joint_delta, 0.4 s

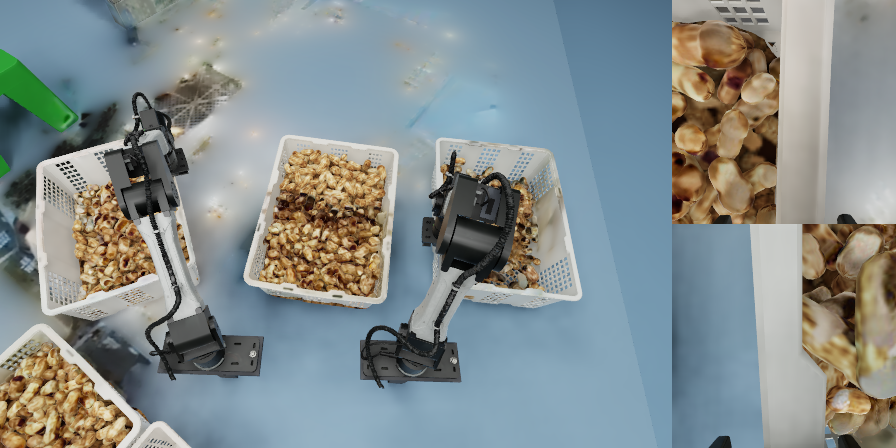R joints -17 109 50 -20 4 -12, 312 -317 156, 17 -13 -98, -10 -99 11, 48. L joints 22 148 111 -31 -7 -1, 516 439 136, 29 25 -92, 43 -89 -11, 47. Camera -162 -36 1075, 49 -1 -87, 3 -100 2

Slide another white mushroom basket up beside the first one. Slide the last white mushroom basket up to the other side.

R500518505504498501499 L498494488524503502499
